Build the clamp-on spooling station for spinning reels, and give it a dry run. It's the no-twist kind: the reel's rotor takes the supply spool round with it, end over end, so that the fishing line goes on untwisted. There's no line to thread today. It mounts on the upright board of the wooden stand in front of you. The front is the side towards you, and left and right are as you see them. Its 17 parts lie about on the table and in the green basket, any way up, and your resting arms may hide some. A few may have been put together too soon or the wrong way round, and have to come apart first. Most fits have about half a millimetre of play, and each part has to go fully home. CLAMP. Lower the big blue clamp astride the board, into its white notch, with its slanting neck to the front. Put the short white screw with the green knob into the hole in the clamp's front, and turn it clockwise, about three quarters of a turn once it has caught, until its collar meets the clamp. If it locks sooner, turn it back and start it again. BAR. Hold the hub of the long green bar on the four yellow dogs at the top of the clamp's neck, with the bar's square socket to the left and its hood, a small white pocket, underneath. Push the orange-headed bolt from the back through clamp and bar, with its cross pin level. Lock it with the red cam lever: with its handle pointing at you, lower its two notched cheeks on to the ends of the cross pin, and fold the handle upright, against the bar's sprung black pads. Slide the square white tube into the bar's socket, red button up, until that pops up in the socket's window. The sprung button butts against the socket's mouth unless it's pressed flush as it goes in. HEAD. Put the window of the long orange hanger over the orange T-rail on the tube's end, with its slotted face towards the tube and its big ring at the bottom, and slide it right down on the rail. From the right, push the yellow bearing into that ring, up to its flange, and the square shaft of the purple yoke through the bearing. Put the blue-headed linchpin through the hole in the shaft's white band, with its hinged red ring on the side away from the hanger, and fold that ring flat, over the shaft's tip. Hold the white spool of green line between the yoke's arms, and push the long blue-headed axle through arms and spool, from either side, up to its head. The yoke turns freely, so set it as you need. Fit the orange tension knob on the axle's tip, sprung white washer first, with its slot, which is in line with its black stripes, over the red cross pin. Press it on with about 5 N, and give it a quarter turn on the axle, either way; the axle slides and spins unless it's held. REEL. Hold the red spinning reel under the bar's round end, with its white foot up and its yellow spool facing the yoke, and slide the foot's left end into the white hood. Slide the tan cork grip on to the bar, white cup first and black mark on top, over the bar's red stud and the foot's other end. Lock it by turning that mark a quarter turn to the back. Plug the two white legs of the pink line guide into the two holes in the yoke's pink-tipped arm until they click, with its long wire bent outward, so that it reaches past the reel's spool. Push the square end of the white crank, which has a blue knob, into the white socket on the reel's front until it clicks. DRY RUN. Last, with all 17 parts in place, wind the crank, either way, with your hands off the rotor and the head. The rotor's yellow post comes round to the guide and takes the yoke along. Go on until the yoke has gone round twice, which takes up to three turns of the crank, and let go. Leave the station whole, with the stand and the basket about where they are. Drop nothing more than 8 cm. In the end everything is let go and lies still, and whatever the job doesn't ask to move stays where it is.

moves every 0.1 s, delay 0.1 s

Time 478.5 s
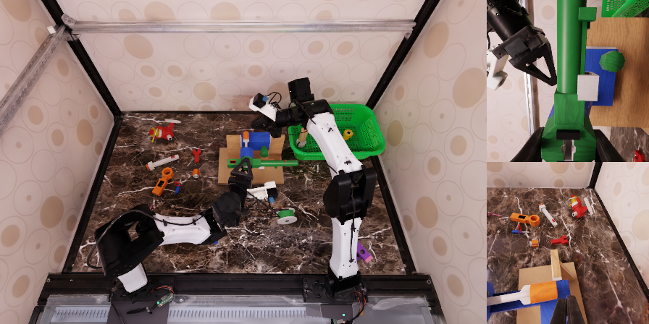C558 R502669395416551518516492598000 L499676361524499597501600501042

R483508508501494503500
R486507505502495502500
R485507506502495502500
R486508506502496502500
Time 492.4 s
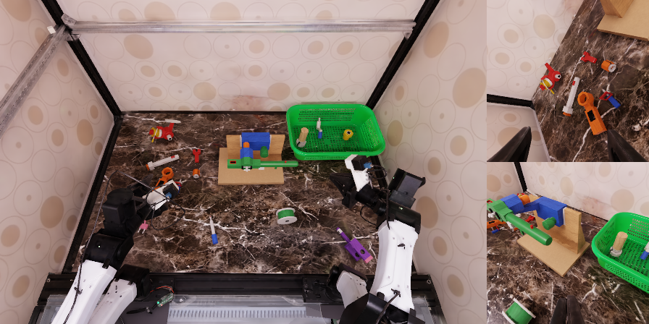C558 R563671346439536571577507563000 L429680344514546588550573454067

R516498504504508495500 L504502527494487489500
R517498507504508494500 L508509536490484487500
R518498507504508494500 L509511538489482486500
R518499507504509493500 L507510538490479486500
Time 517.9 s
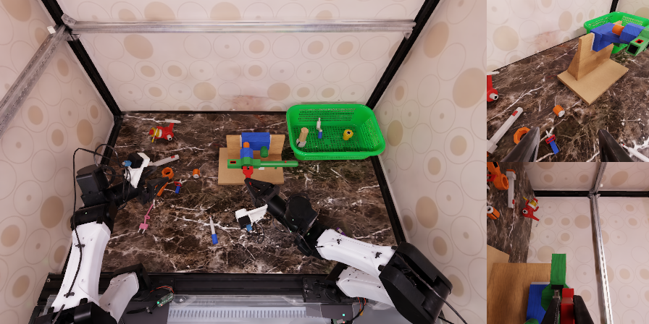C558 R498673344428501569501400502011 L432674350562536569575498434052

R498496502
R498496502
R498496502
R498497502
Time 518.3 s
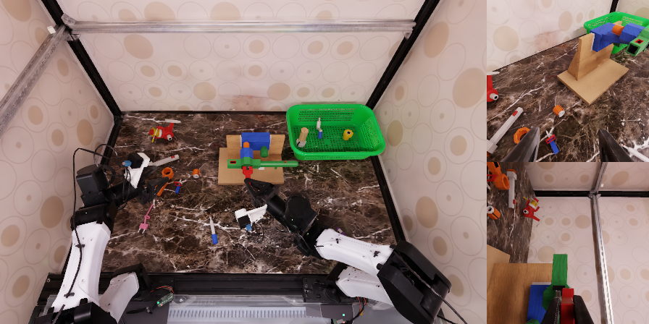C558 R498673344428500569501400502011 L432674350562536570575498434052

R498497501
R499496501
R499496501
R499496501
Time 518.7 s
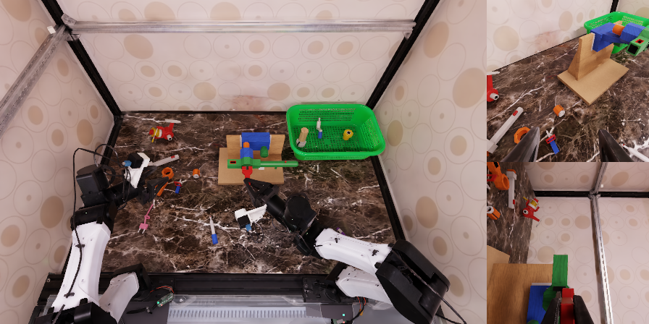C558 R498673344428500569501400501011 L432674350562536570575499434052

R499497501
R499497501
R500497501
hold
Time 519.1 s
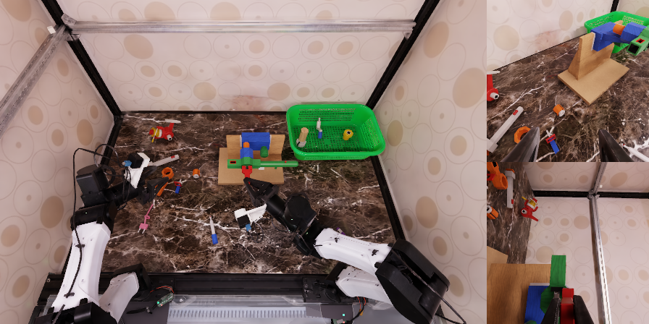C558 R498673344427499569501400500011 L432674350562536570575498434052

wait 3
R500500499501500500490
R500501499502499500490
R500502499
R501504499
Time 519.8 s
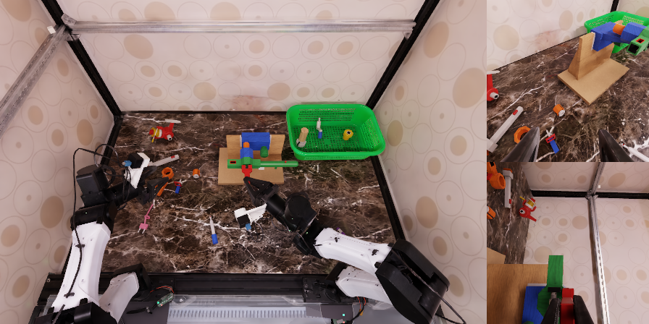C558 R498672345427498569501400499011 L432674350562536570575498434052

R501507499
R501509499
R502512499
R502513499
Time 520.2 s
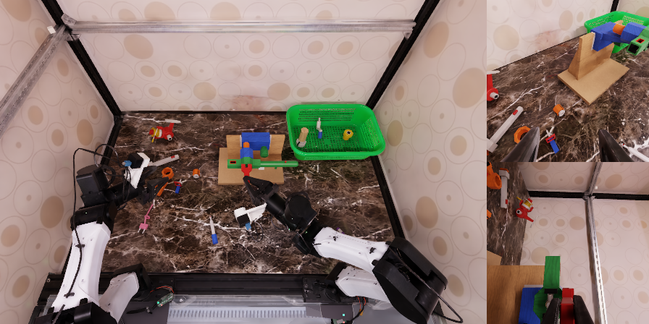C558 R497672345427496568502400497011 L432674350562536570575498434052

R502513498
R502514498
R502514497
R502515497
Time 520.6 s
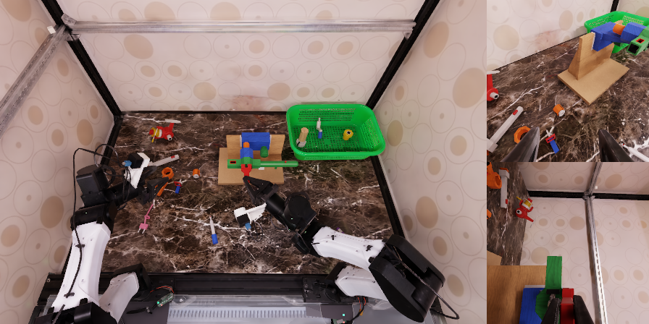C558 R497673345427496568503400497011 L432674350562536570575498434052

R502513497
R502512497
R502511497
R502511497498500498490
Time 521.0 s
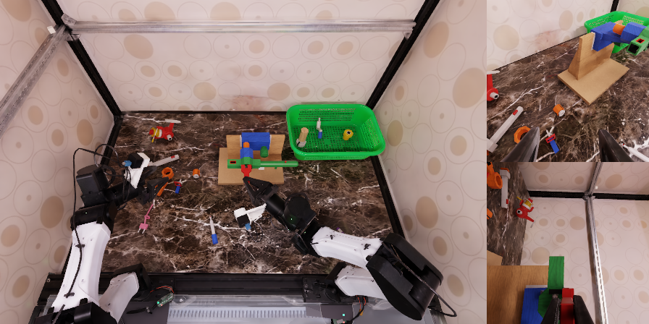C558 R497673345427496568503400496011 L432674350562536570575498434052

R502512497498500498490
R502512497498500498490
R502510498
R501509499
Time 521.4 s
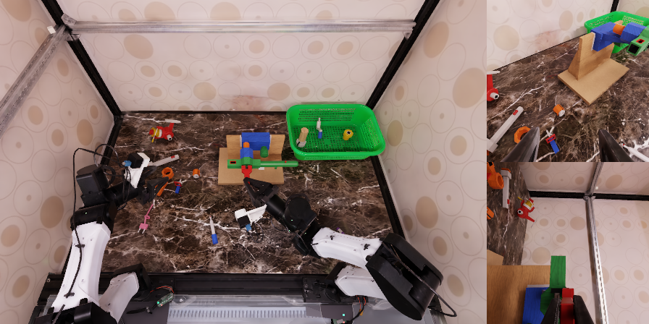C558 R498674345427496568502400497011 L432674350562536570575498434052

R500505500
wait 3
R500504500499500499490
R501507500
R501510501498501498490
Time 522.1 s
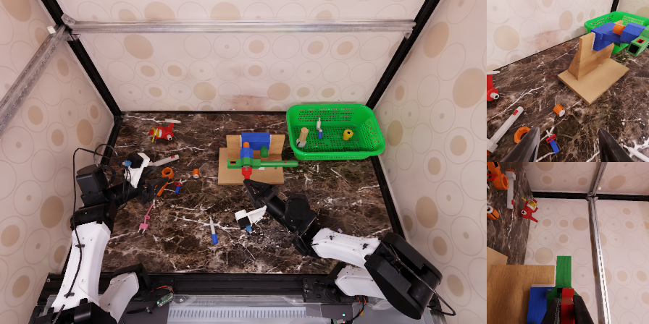C558 R498676344427497568501400498011 L432674350562536570575498434052

R502513501498501497490
R502513500497501497490
R501513500497500497490
R501515500496500496490
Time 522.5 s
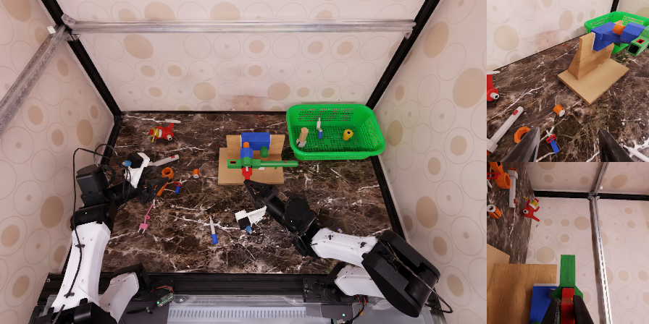C558 R498677345427498568501400498011 L432674350562536570575498434052

R501518500495500496490
R501520500494500495490
R502521500494501495490
R501522500493500494490
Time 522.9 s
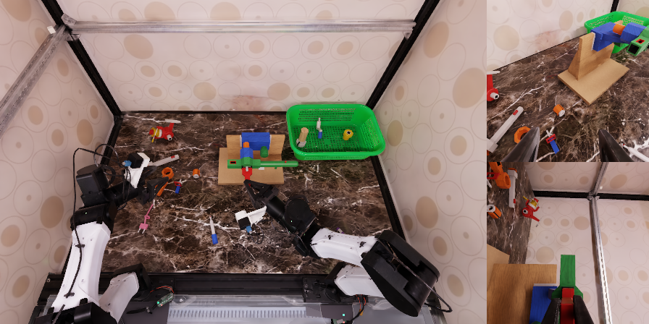C558 R498677345427498568501400498011 L432674350562536570575498434052

R501524500493500494490
R501521499494500495490
R500519499495500495490
R500519499494500495490
R500519499494500495490
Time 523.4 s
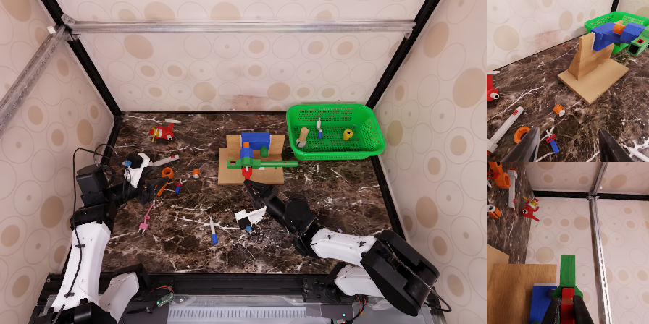C558 R498677345427497568501400497010 L432674350562536570575498434052

R500519499494500495490
R500519499494500495490
R501519500494500495490
R501519500494500495490
R500519499494500495490
R500519499494500495490
R500517499495500496490
R501517500495500496490
R501517500495500496490
R500520498489500495505
R500523497483499494500
R500523497482499494500
R501528496478499493500
R500532494475499492500
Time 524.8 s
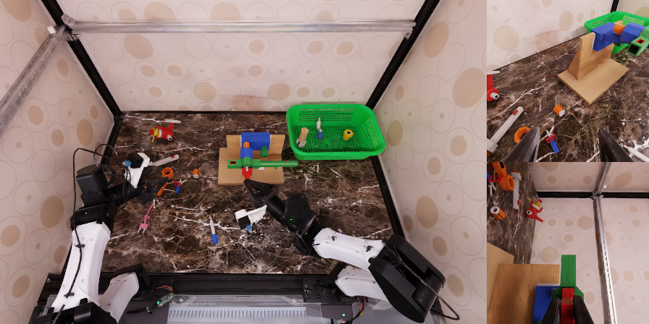C558 R498676345427502568500400503011 L432674350562536570575498434052

R500533494477499492500
R501532494478499492500
R501530494479499493500
R501528493478499493500
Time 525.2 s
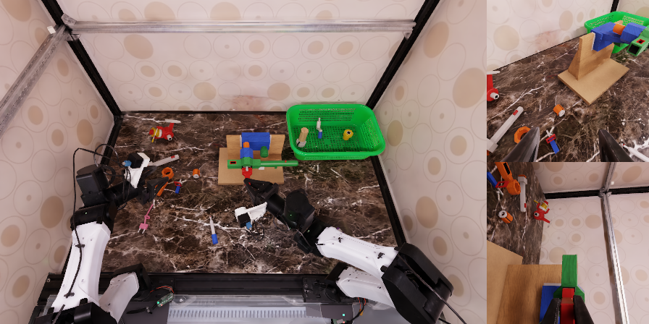C558 R498675345427509568500401513011 L432674350562536570575498434052

R501526492479498494500
R501525491480498494500
R501523491480497495500
R501522490480497495500
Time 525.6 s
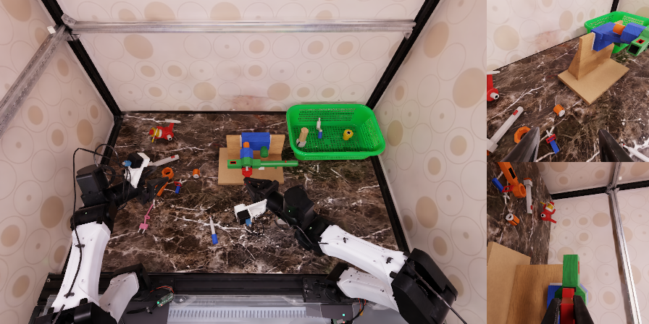C558 R498674345428516567499403523011 L432674350562536570575498434052

R501520489479497496500
R501518489479497496500
R501518489482497497500
R500517489481497497500
